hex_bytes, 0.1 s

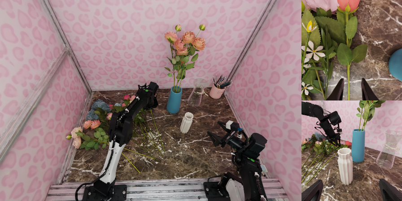R 334 672 356, -63 9 77, 77 0 64, 91. L -7 793 591, 9 93 35, 96 -18 23, 29. Camera 876, -1 77 63, 100 1 0

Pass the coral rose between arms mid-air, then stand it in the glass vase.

8008008008008008000037F07F081981E7E37F4AC2
